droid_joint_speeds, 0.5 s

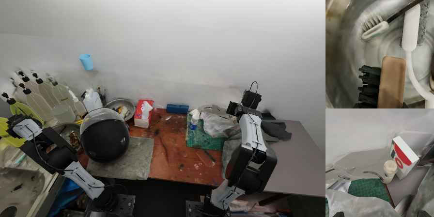R joints -19 97 86 -28 1 0, 463 -396 246, 73 -27 -63, -34 -94 1, 72. L joints 63 115 98 -59 2 22, 209 623 115, 13 20 -97, 66 -75 -6, 39. Camera -119 0 837, 68 3 -73, 8 -100 3

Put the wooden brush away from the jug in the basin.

[0.00, 0.00, 0.00, 0.00, 0.00, 0.00, 0.21, 0.01, 0.12, -0.11, 0.22, -0.02, -0.08, 1.00]
